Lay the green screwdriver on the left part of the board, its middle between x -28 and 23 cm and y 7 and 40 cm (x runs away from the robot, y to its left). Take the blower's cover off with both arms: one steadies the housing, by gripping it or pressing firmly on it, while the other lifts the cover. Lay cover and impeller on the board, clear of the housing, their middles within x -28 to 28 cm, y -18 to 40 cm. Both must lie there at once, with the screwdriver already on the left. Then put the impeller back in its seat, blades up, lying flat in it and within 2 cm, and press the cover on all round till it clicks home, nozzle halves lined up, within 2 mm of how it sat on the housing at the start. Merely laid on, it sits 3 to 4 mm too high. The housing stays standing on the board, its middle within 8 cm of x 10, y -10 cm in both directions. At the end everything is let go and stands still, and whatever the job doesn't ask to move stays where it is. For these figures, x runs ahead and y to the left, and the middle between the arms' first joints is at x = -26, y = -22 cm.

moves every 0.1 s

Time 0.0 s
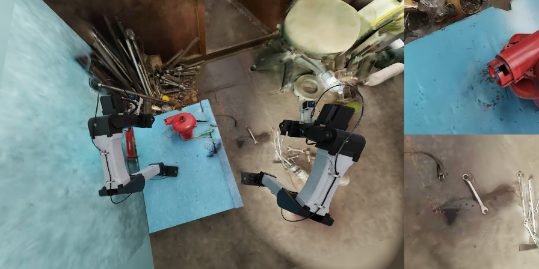C575 R593644294506588546599499488093 L413646310506590544599500487093

R496502501500497501461
R492504502501493501461
R481508506502485503483
R470511509504478504500
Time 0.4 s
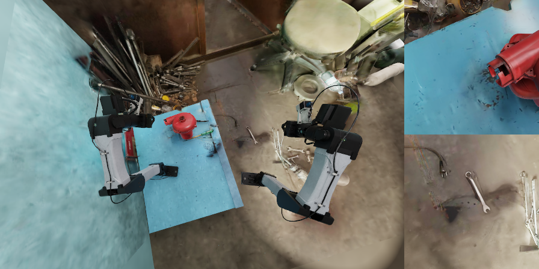C575 R592647295503589546600500495054 L413646310506590544599500487093

R458512511506470506500
R452511510507466507500
R449510509508463508500
R448509509509462508500
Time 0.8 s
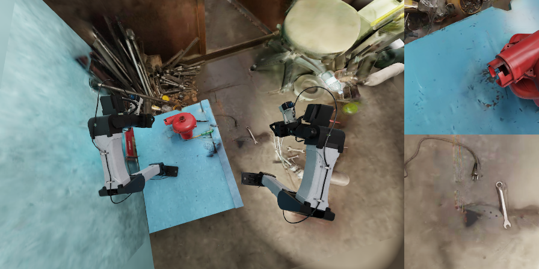C575 R580654299482587546596506526054 L413646310506590544599500487093

R447509509509461508500
R447510510508460509500
R447513511507460509500
R448516511506461509500
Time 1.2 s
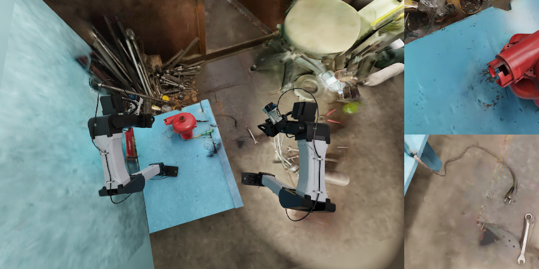C575 R565658302460583539579509561054 L413646310506590544599500487093

R448515510507461510500
R448513510508461510500
R449514509508461510500
R449513509508461510500
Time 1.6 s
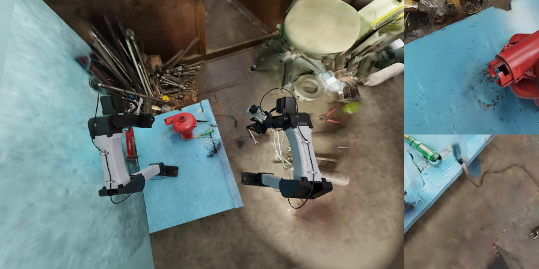C575 R551666305442578521549513586054 L413646310506590544599500487093

R450509511509461511500
R450505513511462512500
R451503512511462512500
R451504511511462512500
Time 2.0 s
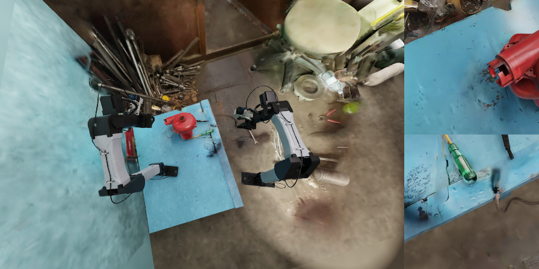C575 R537673309432573499512513598054 L413646310506590544599500487093

R452506511511462513500
R454509510511463513500
R457516507511472512500
R458522504510481510500
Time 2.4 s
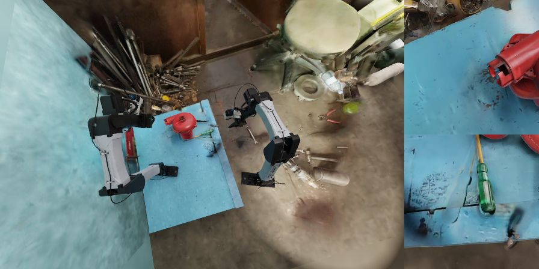C575 R524680312430568479477507597054 L413646310506590544599500487093

R465523499506489508500
R471525493501495506500
R480524492497498504500
R485518491495500503500
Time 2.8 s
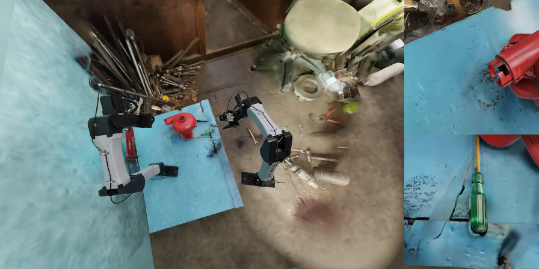C575 R516688311430568478470499595054 L413646310506590544599500487093

R489508494495501503500
R492503495495501503500
R493500497496501503500
R493500497497501503500
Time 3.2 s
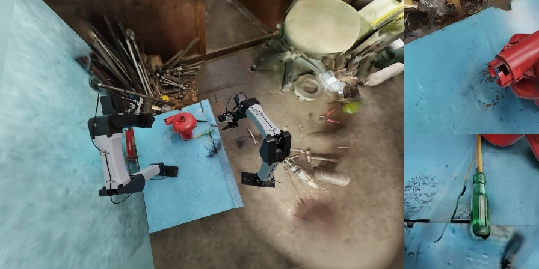C575 R516689311430567478470500595054 L413646310506590544599500487093

R493500497497500503500
R494500496497500503500
R493499496497500503500
R494499496497500503500
R494499496497500503500
R494499496497500503500
R494499496497500503500
R494499496497500503500
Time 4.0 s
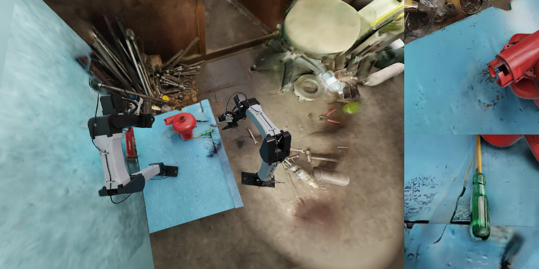C575 R515689311429567477470501595054 L413646310506590544599500487093

R494500497497500503500
R496500498498500502500
R498501499
R499502500
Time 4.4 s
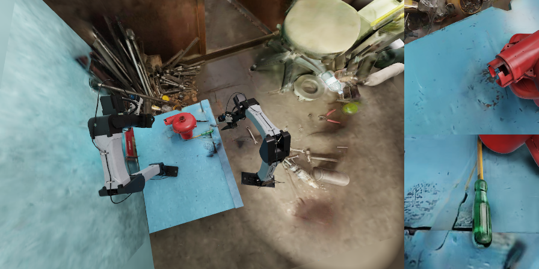C575 R514689310428565476470501595054 L413646310506590544599500487093

R499502500
R499502500
R499502500
R499502500
R499502500
R499502500
R500502500
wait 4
R492507500
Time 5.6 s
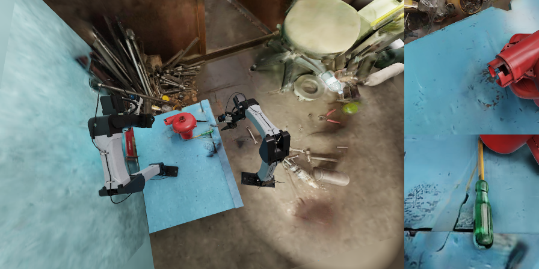C575 R514689310428565476470501595054 L413646310506590544599500487093

R485513499
R473524495
R465532492497502499500
R465534491495503498500
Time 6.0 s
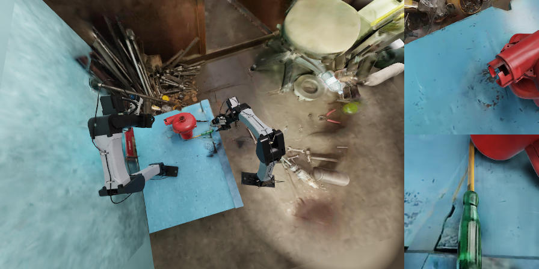C575 R504698310427564478468496595054 L413646310506590544599500487093

R469533490493503497500
R477529493494503497500
R482528495496503497500
R487527496497503497500
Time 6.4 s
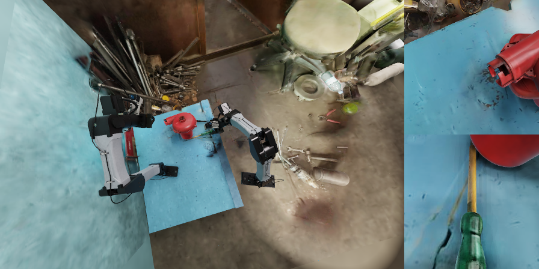C575 R495708307427564476469500595054 L413646310506590544599500487093

R489527496498503497500
R492523497498503497500
R495518498498502497500
R498510500499502497500
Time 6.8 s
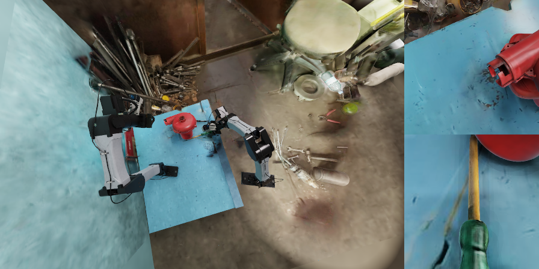C575 R491714305427564476470502595054 L413646310506590544599500487093

R500505502
R501503502
R501502502
R502502502
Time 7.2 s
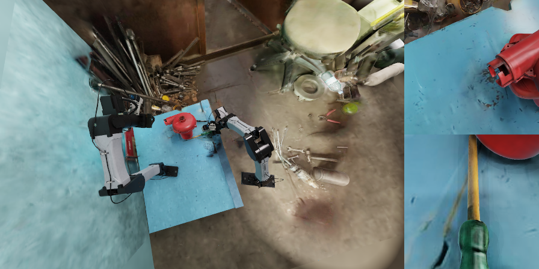C575 R491715305427564476471503596054 L413646310506590544599500487093

R501502502
R501502502
R501502502
R501502502
R501502502
R501502502
R502502502
R501501502
hold
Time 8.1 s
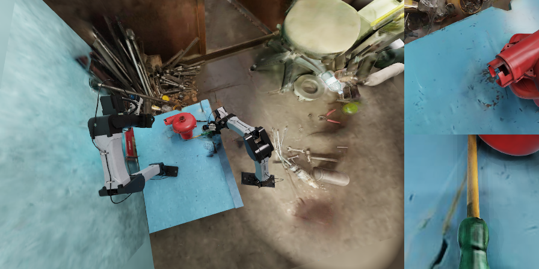C575 R491715306427565476471503596054 L413646310506590544599500487093

hold
hold
hold
hold
hold
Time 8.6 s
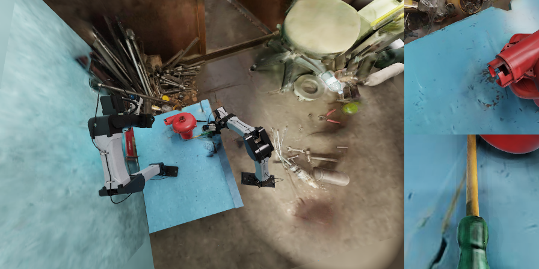C575 R491716306428565477472503596054 L413646310506590544599500487093

hold
hold
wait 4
R500499501500500500460
R500500500500500500460
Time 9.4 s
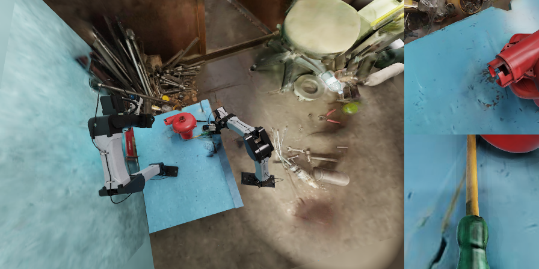C575 R491716306428565477472503596028 L413646310506590544599500487093

R500500500501500500468
R500500500501500500477
R499489491502500501478
R498478482503500502478
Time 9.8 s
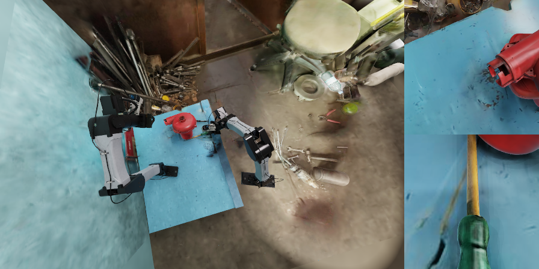C575 R491716305428565477472502596023 L413646310506590544599500487093

R496470465
R493464456
R486460455501503502490
R481462456499506502490
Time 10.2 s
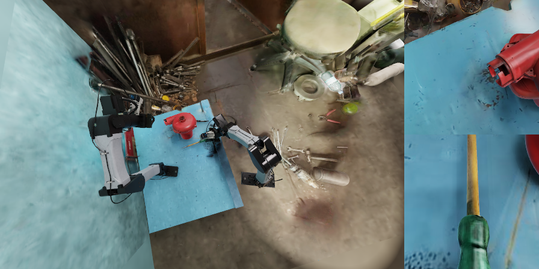C575 R488709290428566478470500596023 L413646310506590544599500487093

R468466459498515503490
R458469461496522503490
R449475467493526501490
R445480476492527500490
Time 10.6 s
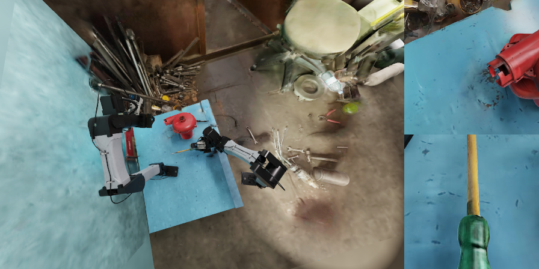C575 R471702275423563488483497598023 L413646310506590544599500487093

R441489491494525500490
R436494502496521500490
R430500511498518501490
R429503511499516501490
